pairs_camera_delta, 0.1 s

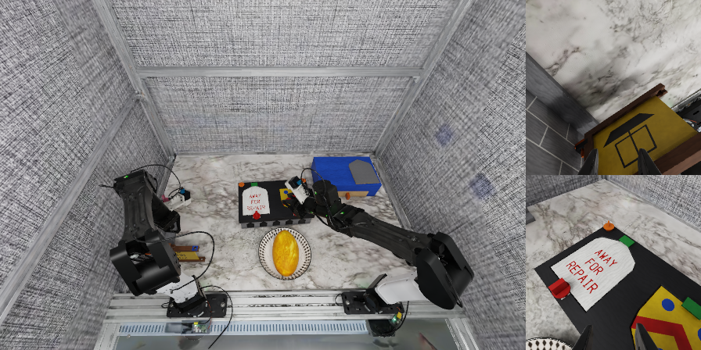R 95 92 826, -68 -12 72, 63 -60 49, 33. L -311 186 761, 18 68 71, 83 28 -48, 31. Camera 889, 0 -63 -77

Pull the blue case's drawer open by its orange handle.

R: position x=+73 y=+5 z=+43 rotation rx=-6.0 ry=+10.9 rz=+7.2 grip=+1 | L: position x=+2 y=+0 z=-1 rotation rx=-0.2 ry=+0.2 rz=-0.7 grip=-1
